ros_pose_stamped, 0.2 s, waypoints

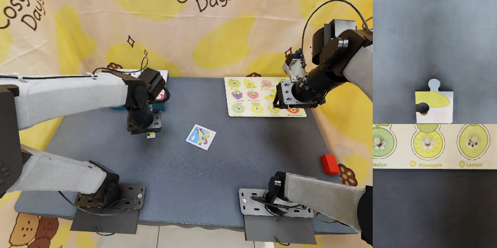R 252 -267 158, 33 2 -94, 6 -100 0, 46. L 212 153 45, 14 3 -99, 14 -99 0, 45. Camera -88 3 558, 54 4 -84, 5 -100 -1
right_pose: {position: {x: 0.2516, y: -0.2670, z: 0.1580}, orientation: {x: -0.985, y: -0.029, z: -0.169, w: 0.004}}
right_gripper: {position: 0.0463}
left_pose: {position: {x: 0.2115, y: 0.1530, z: 0.0449}, orientation: {x: -0.995, y: -0.072, z: -0.073, w: 0.008}}
left_gripper: {position: 0.0448}

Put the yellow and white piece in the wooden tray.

right_pose: {position: {x: 0.2517, y: -0.2672, z: 0.1581}, orientation: {x: -0.985, y: -0.028, z: -0.168, w: 0.001}}
right_gripper: {position: 0.0464}
left_pose: {position: {x: 0.2093, y: 0.1558, z: 0.0233}, orientation: {x: -0.995, y: -0.077, z: -0.062, w: 0.011}}
left_gripper: {position: 0.0458}
